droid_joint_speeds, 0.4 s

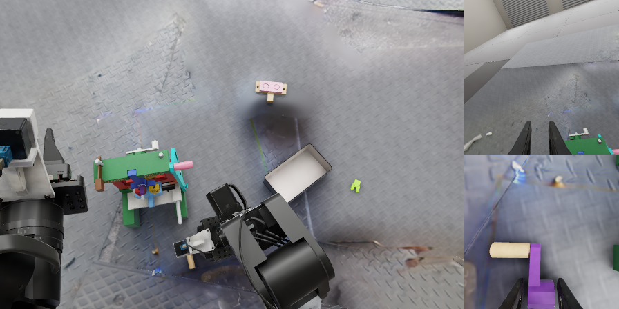R joints 13 120 40 0 -32 -77, 262 -10 15, 2 56 -83, 100 3 4, 36. L joints -12 66 77 -22 -10 17, 380 115 525, 98 -2 -20, -9 -94 -32, 20. Camera 165 -64 875, 34 -10 -93, -29 -96 0

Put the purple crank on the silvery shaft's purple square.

[0.08, -0.05, 0.03, -0.09, 0.16, 0.05, 0.62, 0.00, 0.00, 0.00, 0.00, 0.00, 0.00, 0.78]
